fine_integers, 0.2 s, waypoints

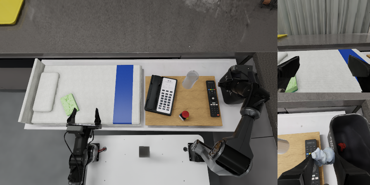R 311 -437 207, 54 -12 -83, -10 -99 7, 36. L 190 280 192, 100 -4 3, -3 -100 -4, 99. Camera 13 -9 933, 34 3 -94, -1 -100 -4
31135,-43699,20687,29150,-1203,8640,3571,18998,28000,19164,-21812,860,-22522,9860

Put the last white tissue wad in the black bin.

32407,-50275,23486,29376,-997,8225,0,18997,27999,19174,-21811,851,-22533,9860
